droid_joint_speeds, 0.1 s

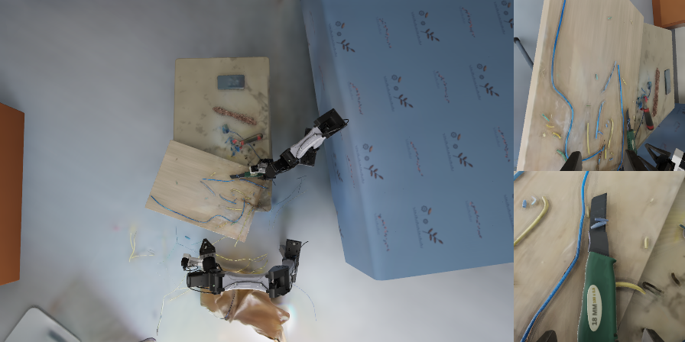R joints 47 77 30 -3 19 21, 253 -112 57, 64 22 -74, 32 -95 0, 63. L joints 13 103 89 -51 49 -11, 428 280 204, 42 -67 -61, 2 -67 75, 32. Camera 227 90 1496, 2 -14 -99, -98 -19 0

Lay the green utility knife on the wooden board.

[0.00, 0.02, 0.02, -0.02, 0.02, 0.02, 0.33, -0.01, 0.00, -0.01, 0.02, -0.01, -0.04, 0.66]
